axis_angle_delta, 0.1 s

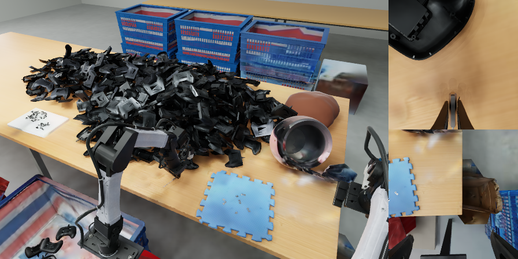R 279 -358 302, 48 0 -88, -2 -100 -1, 92. L 372 252 35, 18 -8 -98, -29 -96 3, 9. Camera -261 -153 855, 71 36 -60, 45 -89 0

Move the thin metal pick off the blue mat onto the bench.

right position: 0.0 0.0 0.0
left position: -0.3 -0.1 -1.5; rotation: -0.40 -0.26 -0.88 4.0; gripper: 0.0
